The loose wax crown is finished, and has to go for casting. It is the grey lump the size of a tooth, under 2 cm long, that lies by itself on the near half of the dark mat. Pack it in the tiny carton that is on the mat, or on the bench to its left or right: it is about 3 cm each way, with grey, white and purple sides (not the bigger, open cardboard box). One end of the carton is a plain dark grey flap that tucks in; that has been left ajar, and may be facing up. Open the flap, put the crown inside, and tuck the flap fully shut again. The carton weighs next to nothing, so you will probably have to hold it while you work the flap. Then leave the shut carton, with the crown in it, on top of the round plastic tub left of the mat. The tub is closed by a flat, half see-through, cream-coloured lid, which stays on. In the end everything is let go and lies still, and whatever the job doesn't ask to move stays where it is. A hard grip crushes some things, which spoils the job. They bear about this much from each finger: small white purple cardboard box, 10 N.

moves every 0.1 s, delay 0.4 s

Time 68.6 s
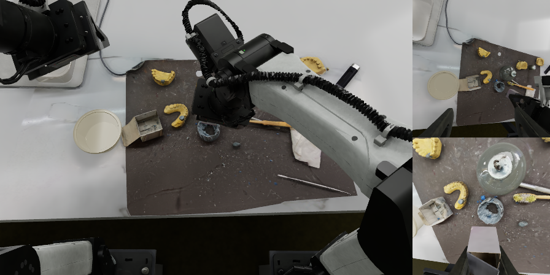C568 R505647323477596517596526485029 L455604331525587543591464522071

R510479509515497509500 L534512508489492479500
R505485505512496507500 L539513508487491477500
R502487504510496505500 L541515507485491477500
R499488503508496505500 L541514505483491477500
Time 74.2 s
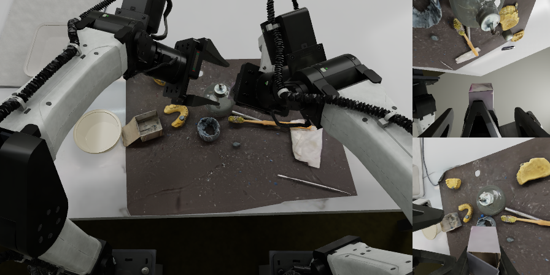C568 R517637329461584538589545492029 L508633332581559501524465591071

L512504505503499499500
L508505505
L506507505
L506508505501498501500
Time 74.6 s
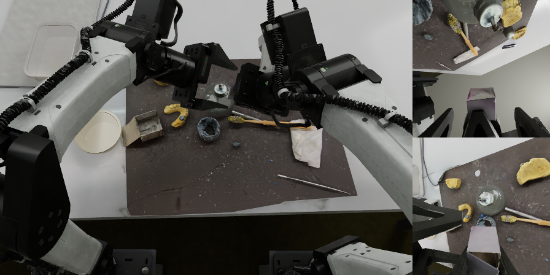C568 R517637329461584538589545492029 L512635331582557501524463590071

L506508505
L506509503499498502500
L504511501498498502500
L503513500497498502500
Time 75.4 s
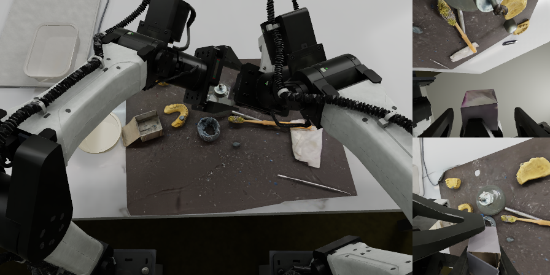C568 R517637329461584538589545492029 L517636330583555501524463590071

L500508505
L500508505
L500507504
L500503504
L500500504
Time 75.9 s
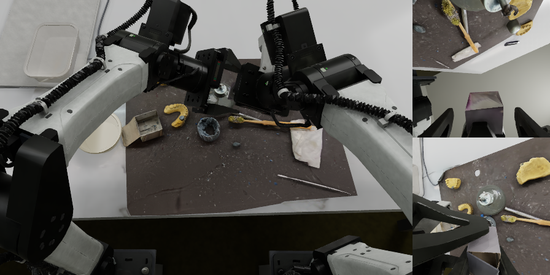C568 R517637329461584538589545492029 L517637330583555500524464590071

L500499503
L501498503
L501498502
L501498502
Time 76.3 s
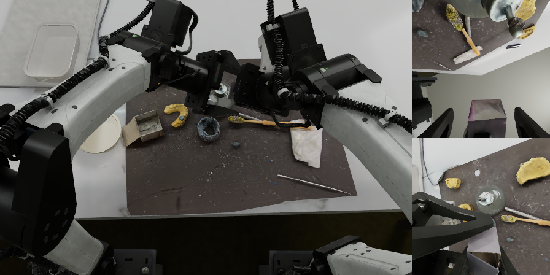C568 R517637329461584538589545492029 L517639330582557499524466591071

L501498502
L501498501
L500498501
L501498501
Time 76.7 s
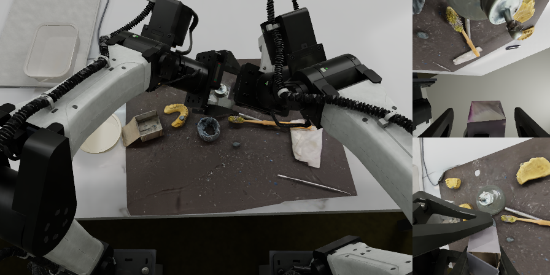C568 R517637329461584538589545492029 L517639330582557500524466591071

L501498501
hold
hold
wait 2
L500500499500500500463
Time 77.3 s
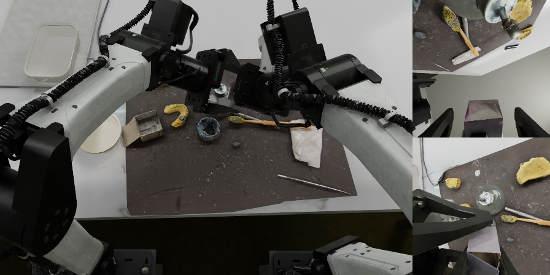C568 R517637329461584538589545492029 L517638331582557500524465591071

L500500499500500500463
L500500500500500500481
hold
hold
hold
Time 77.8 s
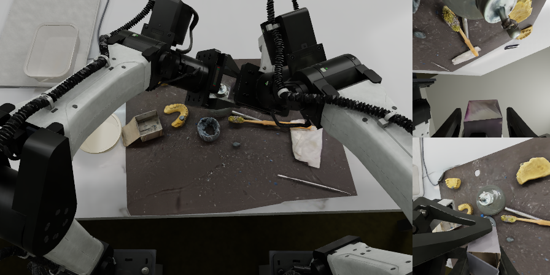C568 R517637329461584538589545492029 L517638331582557500524465591044

R499500500500499500518
R499500500500499500518
R498500499500499500509
R498500499
R498500499
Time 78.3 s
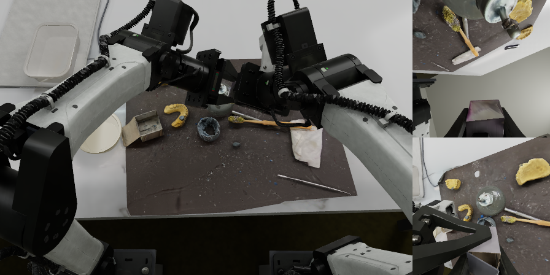C568 R517637330461584539589545492033 L517639331582557500524465591035

hold
R502498492497499500500
R505496485494498500500
R508489482495498500500
R509482480496498500500
R507480483497498501500
R504480488499498502500
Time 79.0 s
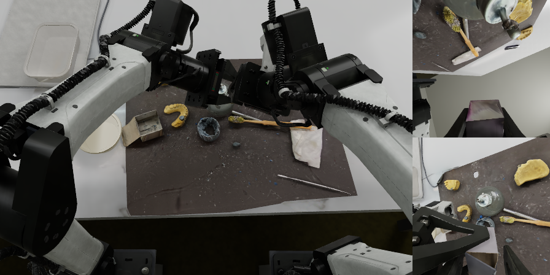C568 R518637330462584539589545491046 L517639331582557500524466591035

R512481492
R522479496
R531481501502501501500
R533486504501503500500
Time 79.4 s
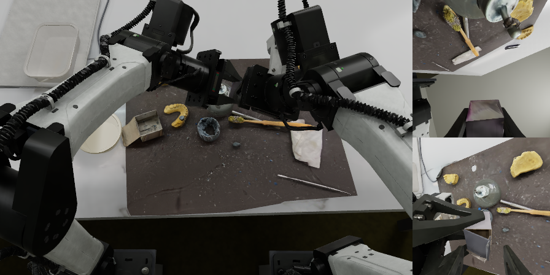C568 R520634325461585535589545490046 L517639331582557500524465591035

R519497504496506500500 L495501498
R506505504491509501500 L491502497498499500500
R495512504487512501500 L480504495496498500500
R491519505483516501500 L470505492493497500500
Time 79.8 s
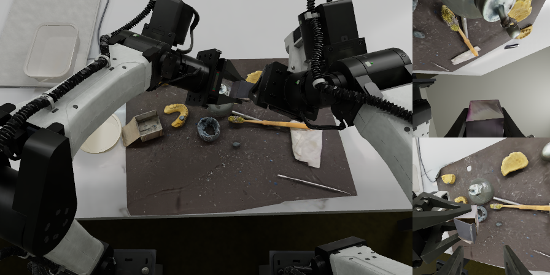C568 R528631324461585535588546486046 L518638331582557500524465591035

R489522503482519499500 L460507486490496500500
R490522503482522498500 L456508476488497499500
R492522503483524496500 L456504469487497498500
R494522503483525494500 L458498465488497496500
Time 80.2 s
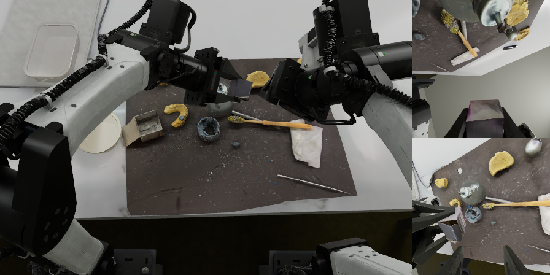C568 R531633324463588530586545476046 L515638332582557502522465591035

R494524501484525493500 L460494463488496494500
R495524500484525491500 L462494461487496493500
R495525499485526490500 L467494460487496492500
R495525499486526489500 L472494460488496491500
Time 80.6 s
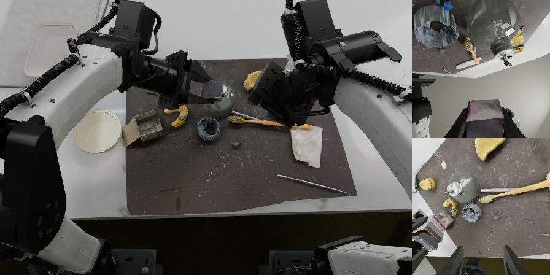C568 R526640323467593519581538454046 L502642332582557504514473595035

R499518499490520490500 L484494465490498492500
R501518498491520489500 L491493469492500493500
R501517498492520489500 L496492473493501494500
R501517498492518489500 L497493475494500494500
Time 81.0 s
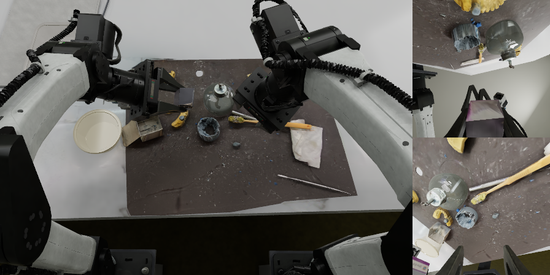C568 R522647322476596510571525434046 L489641327584554506505481598035

R501517497493516489500 L498494477494500495500
R503515498494515489500 L500494478495500496500
R503513498495513489500 L501494480495501496500
R504512498495512490500 L501495481495501496500
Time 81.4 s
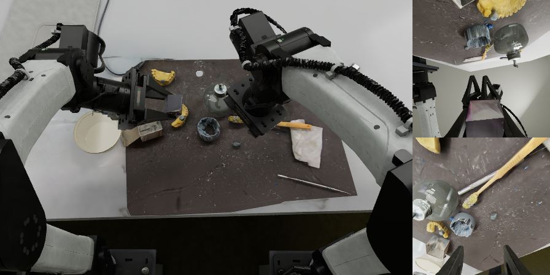C568 R519652321483598505561514422046 L485641323586551506502485599035

R505511497495510490500 L501495481495501496500
R505511497495510490500 L501496484495500497500
R504511496495510490500 L501497489496500498500
R505509496496508491500 L501499494
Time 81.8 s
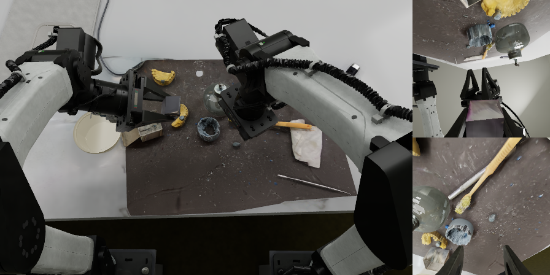C568 R518656320489599501551507414046 L484640322587550506501486599035

R506507497497506492500 L500501498
R507505498498504492500 L500501499
R508505498498503493500
R507505498497502493500
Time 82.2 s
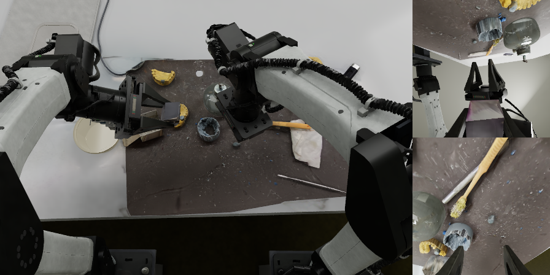C568 R517658319492600500546503411046 L484639318588548505501489599035

R507505498497502493500
R506504498498502494500
R505502498499501496500
R503500498
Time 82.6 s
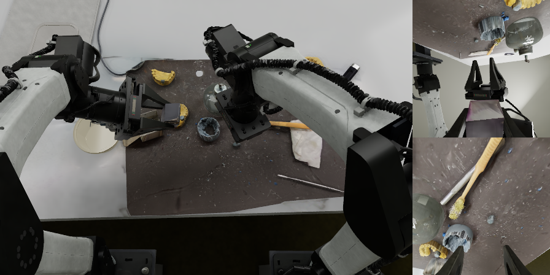C568 R517659319494600500543502410046 L484639317588547504501490599035

R502500499
hold
hold
hold
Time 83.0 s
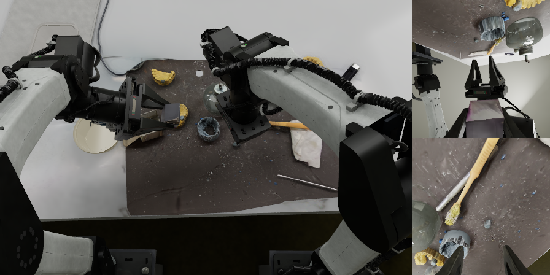C568 R518660319499600498542499409046 L484639317588547504501490599035

hold
R496503502501498501500
R493505503503497502500
R492510502503496503500
R492515501503496503500
R495520500502497502500
R497523499501497502500
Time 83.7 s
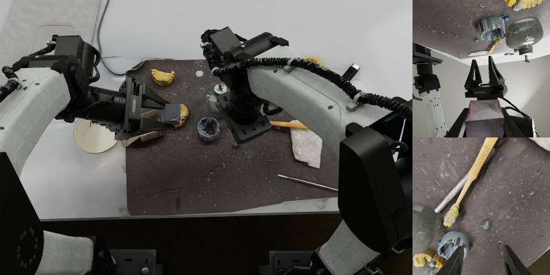C568 R518660318500600498542498409046 L484639317588547504501490599035

R498524500501498501500
R498524500
R498520501
R499517500
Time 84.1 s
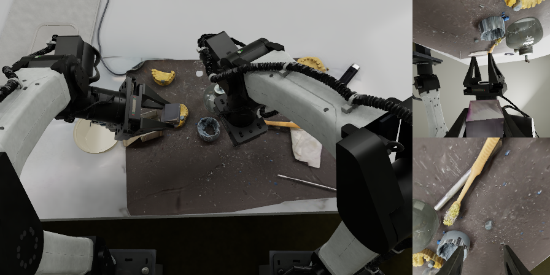C568 R517662318499600500543500410046 L484639317588547504501490599035

R500516499
R500517498
R502516496499498500500
R502514495
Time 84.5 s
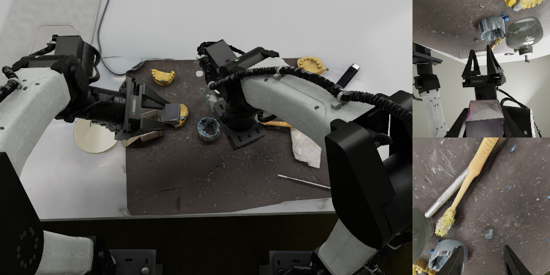C568 R517667318499600499544500410046 L484639317588547504501490599035

R503513493498498499500
R503512493498498499500
R502510495
R502509495
